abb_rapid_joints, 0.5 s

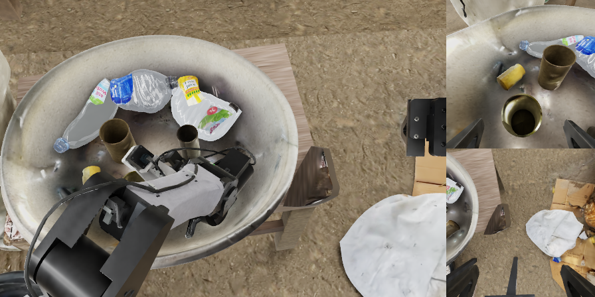R joints -13 77 99 -84 -5 -11, 278 -258 377, 47 -2 -88, -2 -100 1, 92. L joints -34 104 52 -45 -60 -97, 302 191 132, 43 76 -49, 86 -50 -2, 88. Camera -2 20 863, 46 3 -89, 2 -100 -2
T_ROB_R: MoveAbsJ [-13.1,76.5,98.7,-83.6,-4.6,-10.8], vmax, fine, tool0;
T_ROB_R: g_MoveTo 92.0;
T_ROB_L: MoveAbsJ [-33.7,103.8,52.3,-45.4,-59.7,-97.1], vmax, fine, tool0;
T_ROB_L: g_MoveTo 87.6;

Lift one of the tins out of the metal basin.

T_ROB_L: MoveAbsJ [-30.2,108.5,47.4,-27.7,-60.9,-88.9], vmax, fine, tool0;
T_ROB_L: g_MoveTo 87.0;
